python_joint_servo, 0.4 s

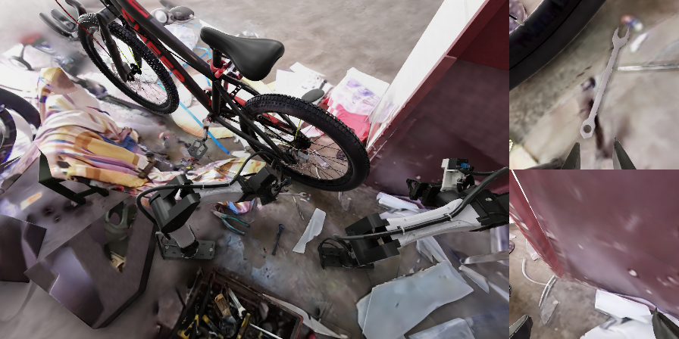R joints -74 66 78 -78 -52 -60, 185 -478 309, 83 -4 -56, -4 -100 1, 92. L joints -54 95 52 -10 2 18, 240 -24 69, 34 -51 -79, -92 -35 -17, 24. Camera -156 38 916, 51 3 -86, 6 -100 0
right.servo_j([-1.300, 1.153, 1.367, -1.358, -0.907, -1.051])
right.gripper.move(0.092)
left.servo_j([-0.935, 1.653, 0.911, -0.178, 0.042, 0.322])
left.gripper.move(0.024)

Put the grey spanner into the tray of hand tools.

left.servo_j([-0.918, 1.732, 0.955, -0.141, 0.061, 0.336])
